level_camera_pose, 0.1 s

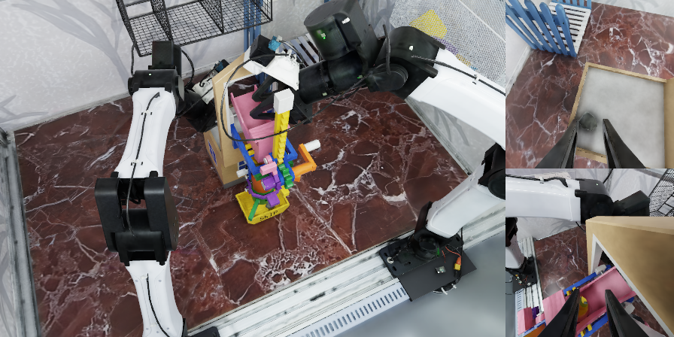R 11 495 426, -81 58 9, 8 -4 100, 35. L -80 672 551, 51 77 39, 62 -1 -79, 34. Camera 857, 0 86 51, 100 0 0
R503624357419558509508496600035 L480668388551577539562499421034

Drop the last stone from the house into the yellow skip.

R503624357419558509508496600036 L481671389551577539562499422035
